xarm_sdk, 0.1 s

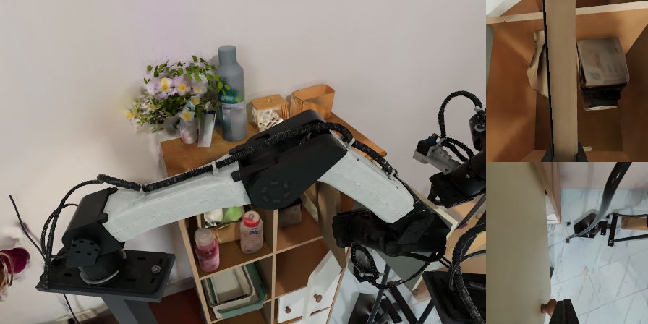R 254 -320 228, 34 18 -92, 44 -90 -1, 0. L 231 -121 168, 74 27 -62, -33 95 2, 11. Camera -236 31 698, 79 12 -60, 11 -99 -5
right.set_servo_cartesian([253.6, -319.5, 227.5, -179.4, -22.8, 26.1])
right.set_gripper_position(0)
left.set_servo_cartesian([231.1, -121.3, 168.1, 177.8, 51.9, -162.7])
left.set_gripper_position(99)

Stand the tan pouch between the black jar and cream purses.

left.set_servo_cartesian([251.0, -111.8, 163.5, 175.7, 53.1, -162.0])
left.set_gripper_position(0)
